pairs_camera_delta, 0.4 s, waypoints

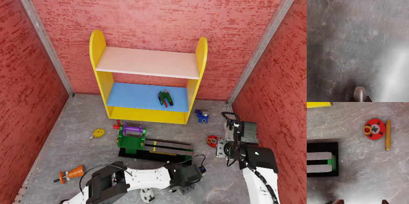R 292 192 678, 5 18 98, 99 13 -8, 39. L 171 398 799, 42 45 79, 40 68 -61, 12. Camera 882, 3 -66 -75

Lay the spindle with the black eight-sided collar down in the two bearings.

R: position x=-6 y=+0 z=+0 rotation rx=+0.4 ry=-1.6 rz=+2.0 grip=-1 | L: position x=-21 y=-53 z=-33 rotation rx=-5.5 ry=-0.5 rz=-10.0 grip=-12
